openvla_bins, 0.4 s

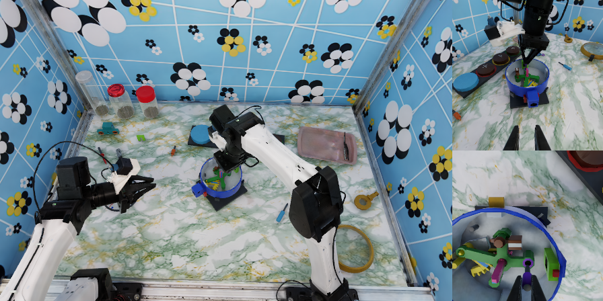R 11 48 886, -12 42 90, 81 -48 33, 9. L -205 89 747, 84 -16 52, 45 73 -51, 15. Camera 884, 1 -56 -83

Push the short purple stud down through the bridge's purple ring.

128 132 133 128 128 128 0 128 128 128 128 128 128 39
